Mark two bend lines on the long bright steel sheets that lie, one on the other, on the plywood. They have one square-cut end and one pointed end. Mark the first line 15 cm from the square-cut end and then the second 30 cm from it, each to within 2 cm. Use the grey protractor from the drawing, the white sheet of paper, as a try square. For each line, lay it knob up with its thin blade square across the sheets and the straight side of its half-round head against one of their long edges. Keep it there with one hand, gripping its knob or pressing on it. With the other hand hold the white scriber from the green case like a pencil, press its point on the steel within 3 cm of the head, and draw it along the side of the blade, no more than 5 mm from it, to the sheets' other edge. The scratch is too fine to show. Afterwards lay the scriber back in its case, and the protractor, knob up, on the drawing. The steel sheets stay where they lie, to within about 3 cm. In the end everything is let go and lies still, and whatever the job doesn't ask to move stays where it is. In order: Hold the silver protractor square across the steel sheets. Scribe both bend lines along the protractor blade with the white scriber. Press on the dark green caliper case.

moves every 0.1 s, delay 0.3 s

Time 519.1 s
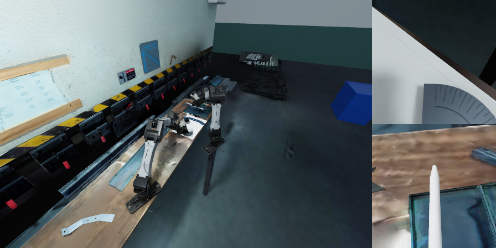C538 R515686564439565545558499581008 L506702482577561518520503402015

R490490472494504499493 L484464489504494496490
R491491472493504499493 L483465489505493496490
R490494466491505498493 L481467487506492495490
R486494458489504498493 L475470482504490496490
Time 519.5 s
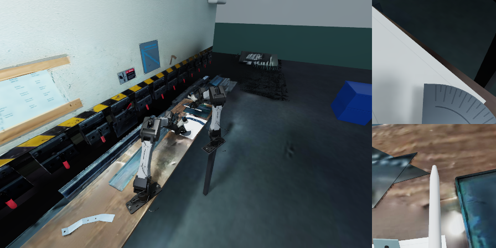C538 R510685552441571538560507580008 L500699477576561522526503403015

R490491470494504499493 L481469488504492496490
R491491472493505499493 L482470488504491496490
R491494466491505498493 L481471487505490496490
R486495458489505498493 L476474482504489496490
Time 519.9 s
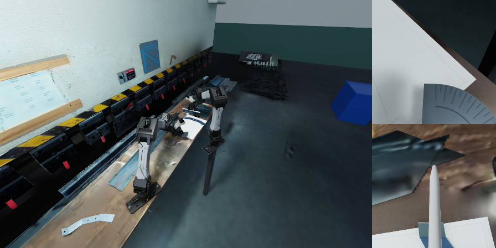C538 R505684542443576531561514578008 L494699472573562529535502406015

R491493471493504499493 L481473489504492496490
R492493471493505499493 L481474488504491496490
R491495466491505498493 L480475486505491496490
R487494458489505498493 L476477481504489497490
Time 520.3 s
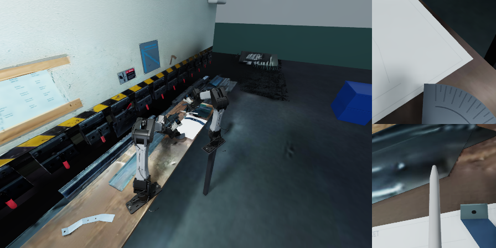C538 R500684531445580523563521575008 L487698467570562536544502410015

R492494471493505499493 L482475489505492497490
R493495472492506499493 L482476489505491497490
R492496467490506498493 L480477487505491497490
R488496458488505498493 L475480482504489497490
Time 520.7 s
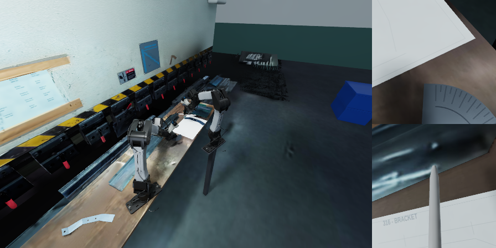C538 R496683521448584516565528571008 L481699462565563542553501415015

R492494471493505500493 L482478489505492497490
R492493472493506500493 L482479488505492497490
R492495467491506499493 L480480486505491497490
R488496459488505498493 L475481482505489497490
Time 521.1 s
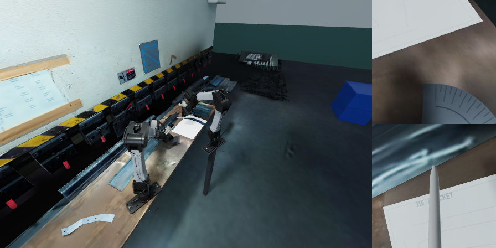C538 R491684511450586507567534566008 L474699458560564548562501421015

R493495471492505499493 L483480489506491497490
R493494472492506499493 L483481489506491498490
R491493468491506499493 L481483486505491498490
R487492460489505499493 L475484482504489498490
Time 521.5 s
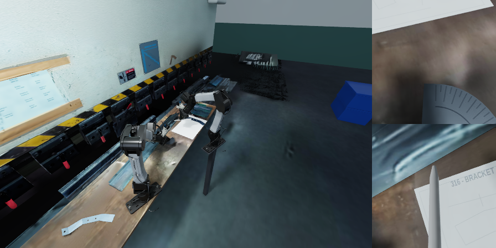C538 R487684500452588498570539560008 L467698453555564553569500428015

R491491473492505500493 L482483489505492498490
R490490474492506500493 L484484488506492498490
R487489469491506500493 L483486484505492498490
R483489461489505500493 L478487479505491498490
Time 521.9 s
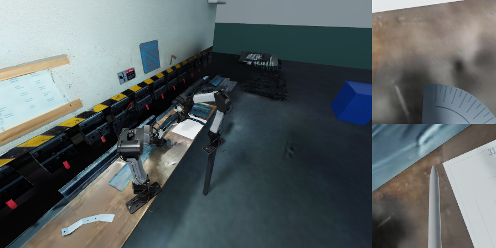C538 R483685489455589490573543554008 L461698448549565558576500435015

R488488474492505501493 L485485486506494498490
R486488474491505501493 L487487484505495498490
R483488469489505501493 L487489480505495498490
R479488461487504501493 L484489474505494498490
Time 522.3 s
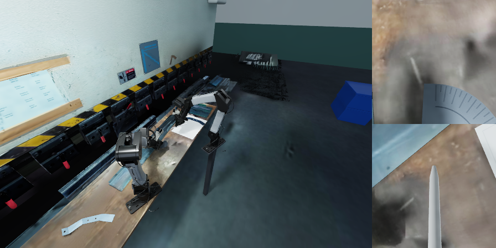C538 R480685479457588483575546547008 L455699443543565562582500442015

R484489472490504501493 L490489481505497498490
R483488472489505501493 L491490480505498499490
R480487468489505501493 L491492476505499498490
R477487460487504501493 L490492470505499498490
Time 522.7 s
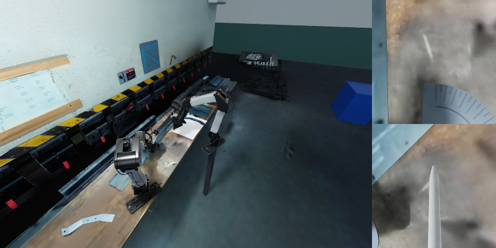C538 R476685469458587475578549540008 L449698437539565565586501448015

R483488471489504501493 L496490480506501499490
R483488472489505501493 L498489480507502499490
R481488468488505501493 L496491476507502498490
R478488459486504500493 L493493471507501498490
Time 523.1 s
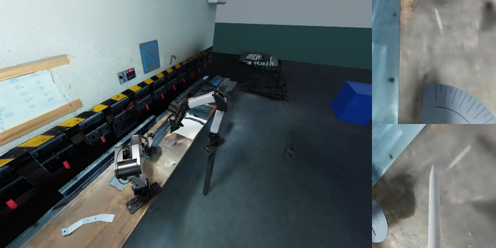C538 R472685458459585467580551532008 L444699430535566567589500454015

R484489470489503500493 L498491481507503499490
R484488470488504500493 L499491481508504499490
R481487466488504500493 L497493477507503499490
R479487458486503500493 L495494473508502499490
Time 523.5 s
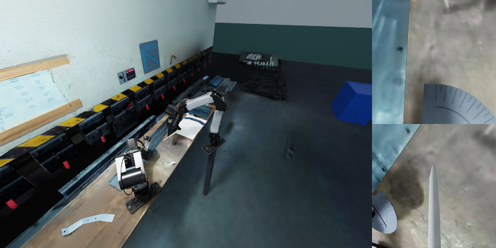C538 R467686448459581459581553524008 L440700422532566568591500458015

R485488469489503500493 L500492483509504500490
R486488470488504499493 L500491484509504500490
R482487466487504499493 L498493479508504500490
R480488458486503499493 L494494475509503500490
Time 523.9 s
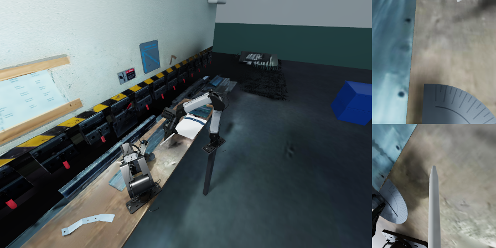C538 R462685438458577452582555516008 L436700414529567569592499462015

R486489469489503499493 L499492486511505502490
R485489470489503498493 L500492488512506503490
R480488467488503499493 L499494484511505502490
R478489462487503499493 L496495482511504502490
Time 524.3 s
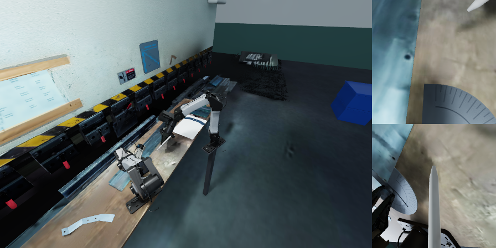C538 R458686428458572445583555508008 L432701406528568568594496466015

R476494467489502498493 L494497485513506505490
R473495474491502498493 L492497488514506507490
R474495481493502500493 L491495493514506509490
R477495486495501501493 L492493498514506510490
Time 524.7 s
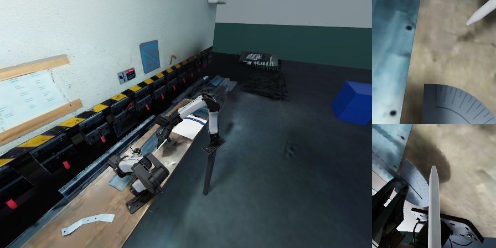C538 R451686418457566439584554500008 L430704398529567568595492469015

R480494490497500501493 L491491501513506510490
R480494492 L491491502512504508490
R483493493 L491491504511503508490
R486493494 L491490505511502507490
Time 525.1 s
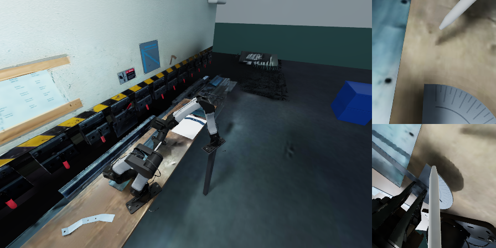C538 R444688414457564437585552495008 L429707393531566568593492465015

R488493494 L492490505510501506490
R488493495 L491491505509500506490
R488493495 L491491505509499506490
R488493495 L491491505509499505490
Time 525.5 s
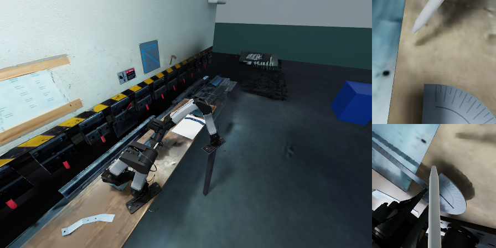C538 R440689414457564437585552495008 L429708391532565569592494462015

R490492495 L492491505508499504490
R493492496 L493490506508499504490
R495491496 L492489507508499505490
R496491496 L492490507508498504490
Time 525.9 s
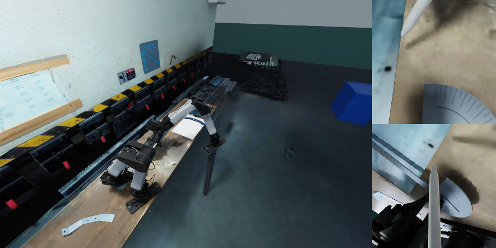C538 R438690413457564437585552495008 L428709391532565569592496462015

R496491496 L492490507507498504490
R496491496 L493490507507498504490
R496491497 L493489507507498504490
R496491497 L493489507507498504490
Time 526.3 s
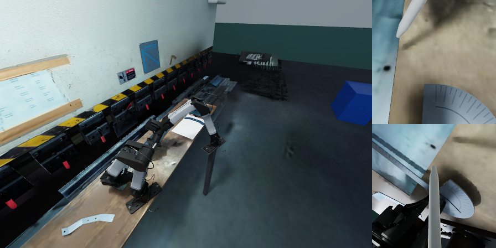C538 R438690413457564437585552495008 L428709390532564570592496461015

R497493497 L493490507507498504490
R497494497 L492490507507498504490
R498495497 L493489507507498504490
R498495497 L493489507507498504490
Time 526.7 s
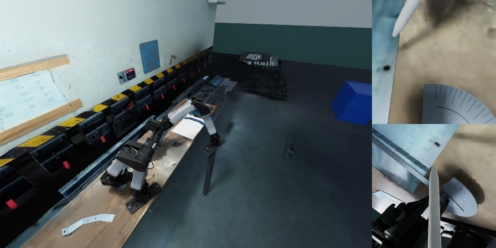C538 R437689413457564436585553495008 L428709390532564570592496461015

R498495497 L492490507507498504490
R498495497 L492490507507498504490
R498495498 L492489507507498504490
R498495497 L492490507507498504490
R498495497 L492490507507498504490
R498495498 L493490507507498504490
R498495498 L493490507507498504490
R498495498 L493490507507498504490
R498495497 L493490507507498504490
R498495497 L493490507507498504490
R499496498 L493490507507498503490
R499497498 L495492505506499502490
R499497498 L496495504504499502490
R499497498 L497497503503499502490
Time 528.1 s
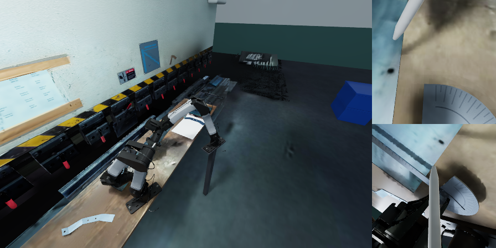C538 R437689413456563436584553495008 L427707391530563572592499462015

R499497498 L498497502
R499498498 L498498502
R500498498 L498498502
L498499501
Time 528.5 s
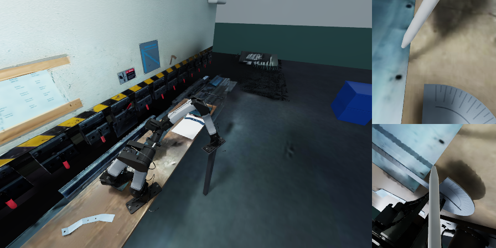C538 R437688413456563436584553495008 L427707392529562573593501462015

L499499501
R498501497500499501493 L497502502
R495502495499499502493 L495505503
R490505491499499505493 L495510504
R488506490499498506493 L496512504
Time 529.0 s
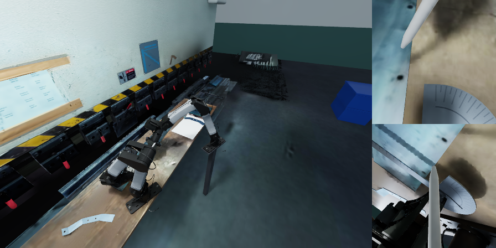C538 R436688412456563436584554495008 L426707392529562573593501463015

R493506492499499504493 L500509503501499496490
R494506494 L504507502500499495490
R494505495500499503493 L504506502501499496490
R495507495 L504506502501500497490
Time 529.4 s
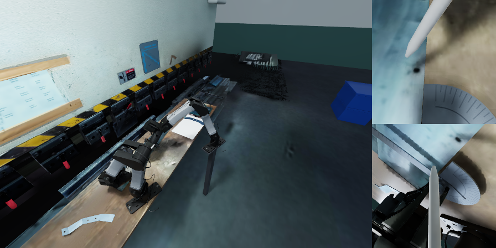C538 R433690410454560434581558496008 L422710393527562574593504463015

R494506495500499503493 L506506502501500496490
R494505494500499503493 L507505501500500497490
R494505494500499503493 L507504501500500497490
R495504496 L508504500500500497490
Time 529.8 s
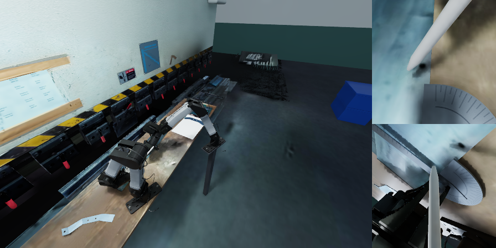C538 R432692408454559434580559496008 L421711393526562574593504464015

R496501498 L508503500500500497490
R497498499 L508504500500500497490
R497497499 L508504500500500497490
R497498499 L508504500500500497490
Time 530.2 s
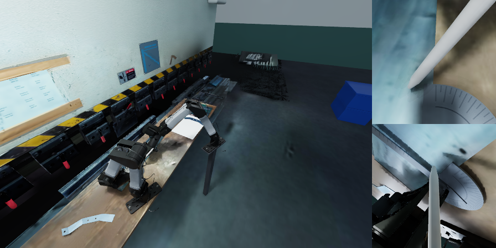C538 R431694407454558433580560497008 L421711394526561575593504464015

R497498499 L509504499499500496490
R498498499 L509504499499500496490
R498498499 L508503499499500497490
R498498499 L508503499499501497490
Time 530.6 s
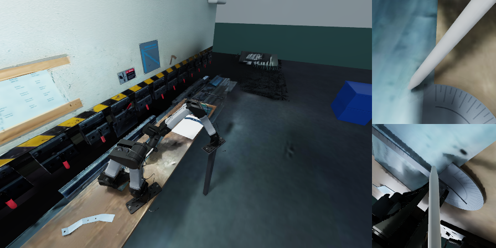C538 R431694407454558433580560497008 L421711394526561575593504464015

R498498499 L508503499499501497490
R498498499 L508504499
R498499500 L507504499
L508503499
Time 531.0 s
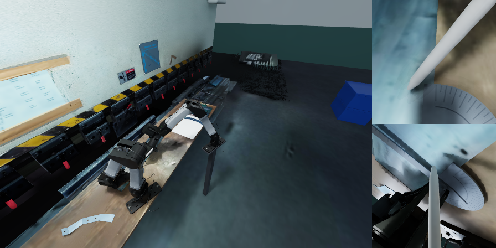C538 R430694407453558433580560497008 L421711394526561575593504464015

L508503499
L507504499
L507502499
L507500499499502497490
L508501498499502497490
L508502498499502497490
L505502499
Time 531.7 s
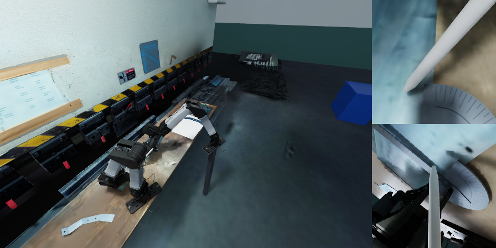C538 R430694407453557433579561497008 L421711394527561575593503464015

L505502499
L504502499
L504502499
L504502499
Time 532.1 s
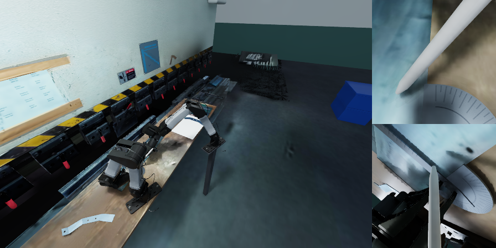C538 R430694407453557433579561497008 L422711394528561574593501464015

L504502499
L504502499
L504502499
L504502499
L504502499
L504502499
L504502499
L503502499
L503501499
L503501499
L502501498
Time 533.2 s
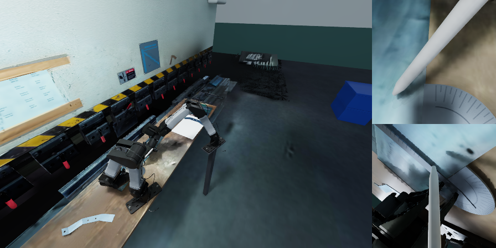C538 R430694407453557433579561497008 L423711394529560574593501463015

L502501499
L501501499
hold
hold
hold
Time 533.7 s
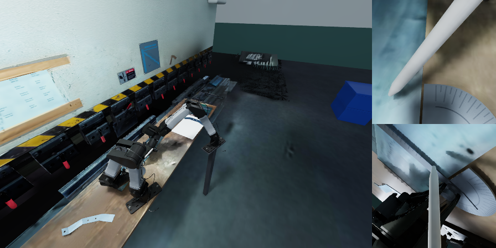C538 R430694407453557433579561497008 L423711393529561574593501463015

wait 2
R498502496499499502493 L500501499
R495504492499499503493 L499502500
R498506493
R500508491500498500493
R500505490500498501493
R499504490
R500506492
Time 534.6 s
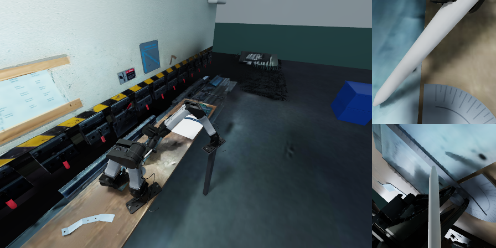C538 R428695405451555432577564497008 L423711393530561574593500462015

R500507493
R501507495
R502507496
R502506496
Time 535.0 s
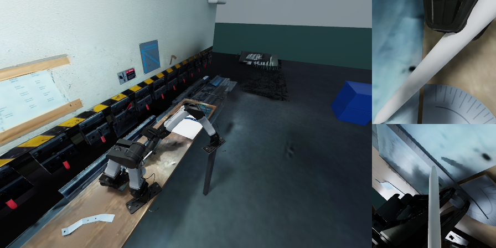C538 R427696403451554432576565498008 L423712393530561574593500462015

R503505497
R504506497
R504505497
R504505497
